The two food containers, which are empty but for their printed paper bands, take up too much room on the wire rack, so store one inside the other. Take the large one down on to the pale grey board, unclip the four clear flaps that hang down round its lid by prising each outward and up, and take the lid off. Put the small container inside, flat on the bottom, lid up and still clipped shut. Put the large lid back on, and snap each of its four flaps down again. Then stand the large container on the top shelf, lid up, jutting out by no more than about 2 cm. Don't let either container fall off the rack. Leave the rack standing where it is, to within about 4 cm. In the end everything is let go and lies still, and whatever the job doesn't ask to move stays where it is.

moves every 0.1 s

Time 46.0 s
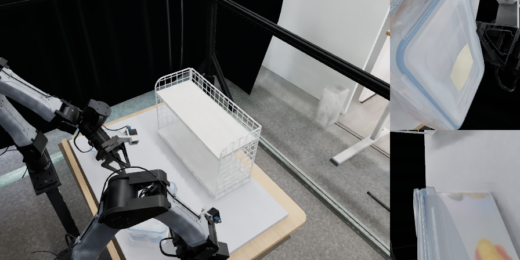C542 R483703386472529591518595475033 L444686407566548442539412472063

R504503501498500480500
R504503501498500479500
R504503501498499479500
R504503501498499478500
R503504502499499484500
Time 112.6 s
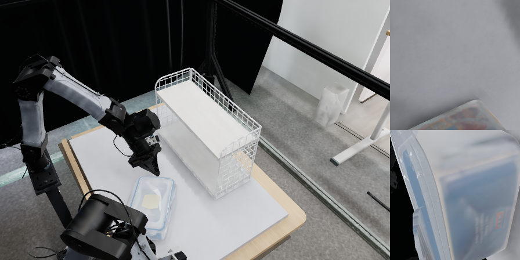C542 R461702361483533593487593465027 L467706419546584469587451495000

R502514499495497492500
R502514499495497492500
R502513498496497493500
R502513498496498493500
R502513498496498493500
R502513498496498493500
R503513498496498493500
R502513498496498494500
R502512498496498494500
R502512498496498494500
R502512498496498493500
R502516498496498493500
R501519498496498494500
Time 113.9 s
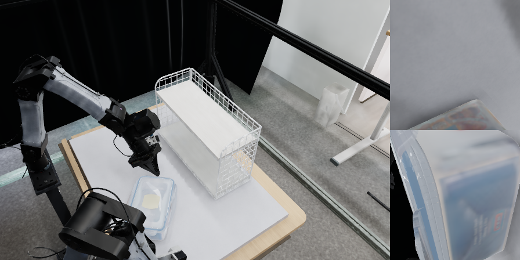C542 R461703361483534592489592464027 L467706419546584469587451495000

R500521498496497494500
R500524498496497494500
R500523498496497494500
R500522497496497494500
R500520497495497493500
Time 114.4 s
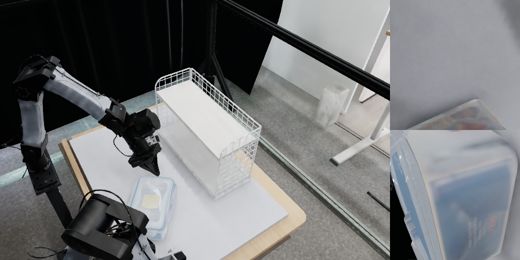C542 R461704361484534593488593464027 L467706419546584469587451495000

R500516497495497493500
R500511497495497494500
R500510497496497494500
R501509497496497495500
R501508497497498495500
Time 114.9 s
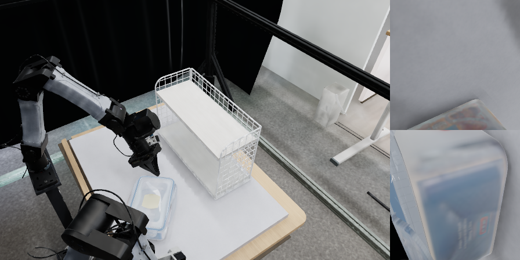C542 R460706361483536592491592462027 L467706419546584469587451495000

R501507498497498496500
R502506498498499496500
R502504499498499497500
R502503499
hold
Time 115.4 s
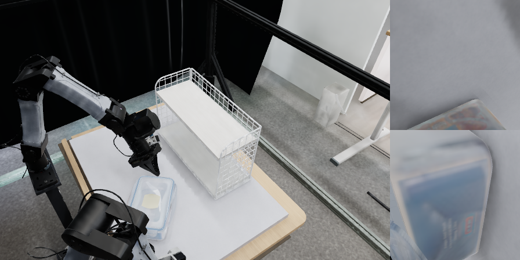C542 R460708360481540590495591459026 L467706419546584469587451495000

hold
R501497501
R501496501
R500496501
R500497501
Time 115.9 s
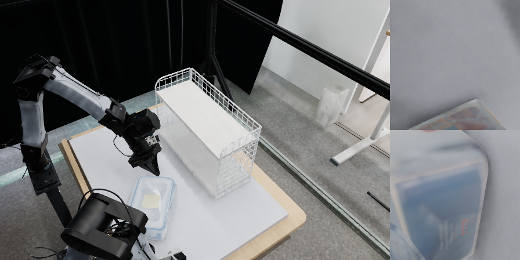C542 R461708360482541590496591458026 L467706419546584469587451495000

R500497502
R500497501
R500497501
R501495502 L500500499
R502492503 L500500497
R503494505 L500500496
R503497505 L499500495
R503501507 L499500494
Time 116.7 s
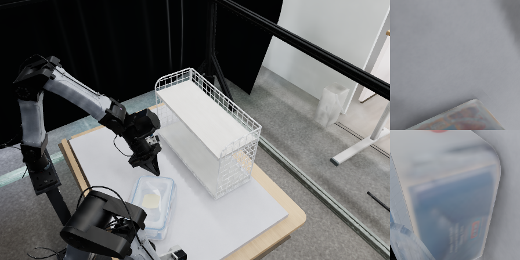C542 R461707361481540590495591459026 L467706419546583469587451495000

R503503507 L499501494
R504504509 L499501493
R504506509 L498501493
R504506507 L498501494
R505506507500501497500 L497501493
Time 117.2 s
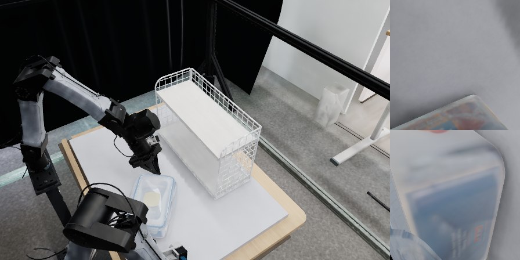C542 R461707364480538590493591459026 L468705418547583470587450496000

R505506508500501497500 L497502491
R505505508500501497500 L496502491
R505504505500502497500 L496502490
R505503503500502497500 L496502489
R504503502501502497500 L495502488498503501500
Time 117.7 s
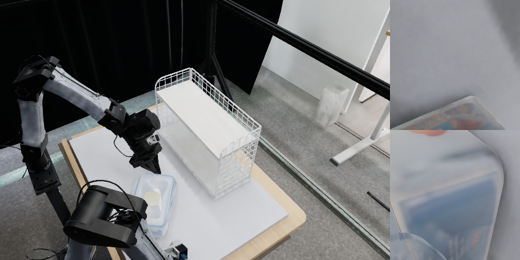C542 R461708366480539590493591459026 L468705419548584472586450497000

R504503502501501497500 L495502488498503501500
R504503502501501497500 L495502489498503502500
R504503502501501497500 L495502489498503501500
R504502502501501497500 L495502489497503502500
R503501502 L495502489497503502500
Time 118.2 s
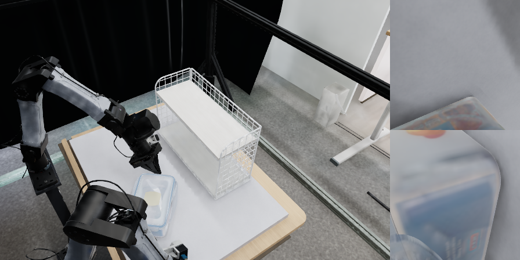C542 R461709366481540590494591459026 L468705419548584474586449496000

R503501502 L495502489497503502500
R503501501 L495502490497503502500
R503501501 L495502490497503502500
R503501501 L495502490497503502500
R503501502 L495502490497503502500
R503501502 L495502490497503502500
R503501501 L495502490497503502500
R503501501 L495502490497503502500
R503501501 L495502490497503502500
R505492494 L494494497498503501500
R507484487500500497500 L493487504498503501500
R519475494499497495494 L485478500502503500500
R527467505498495494494 L481471499506502498500
